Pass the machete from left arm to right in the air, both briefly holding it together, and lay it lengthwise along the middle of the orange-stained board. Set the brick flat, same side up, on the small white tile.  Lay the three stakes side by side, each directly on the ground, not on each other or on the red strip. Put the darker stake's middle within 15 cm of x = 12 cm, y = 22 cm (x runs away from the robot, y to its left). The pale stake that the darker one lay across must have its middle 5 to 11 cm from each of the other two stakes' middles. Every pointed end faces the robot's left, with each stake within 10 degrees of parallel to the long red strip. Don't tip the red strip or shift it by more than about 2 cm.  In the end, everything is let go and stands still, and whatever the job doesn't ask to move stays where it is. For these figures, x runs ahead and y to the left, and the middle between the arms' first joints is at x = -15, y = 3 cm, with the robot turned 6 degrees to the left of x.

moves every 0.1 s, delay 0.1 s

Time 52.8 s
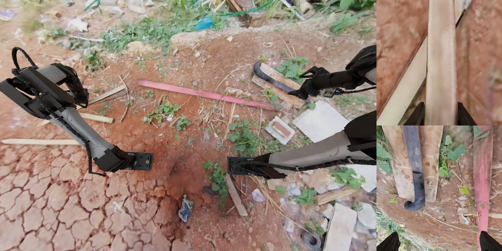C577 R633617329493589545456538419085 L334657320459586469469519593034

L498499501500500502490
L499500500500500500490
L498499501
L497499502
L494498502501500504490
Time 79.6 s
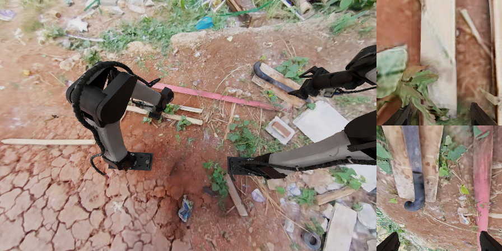C577 R633617329493589545456538419085 L442666312454588514522496598062

L489508484493500503500
L490495483492501504500
L490482483492501504500
L487465485492500503500
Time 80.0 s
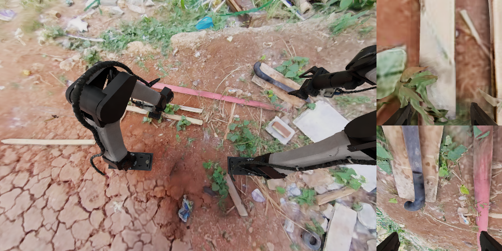C577 R633617329493589545456538419085 L442666311453587513521497598062

L485451489493500502500
L474439490493499502500
L465435488492498502500
L448442479491498502500
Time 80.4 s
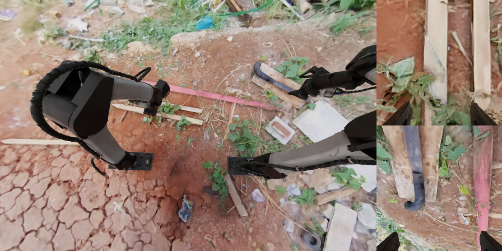C577 R633617329493589545456538419085 L439651313455588515519494598062

L437450472490499502500
L427470462488500502500
L424486456487502501500
L426497455488504500500
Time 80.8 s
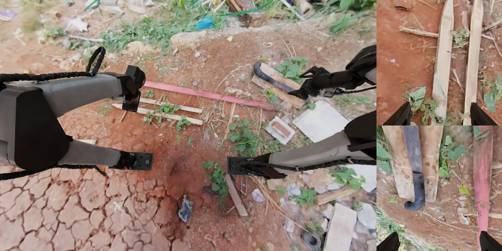C577 R633617329493589545456538419085 L419634310454588512511492599062

L429500461491505499500
L431499469494506498500
L431499473495507498500
L432500475496508498500
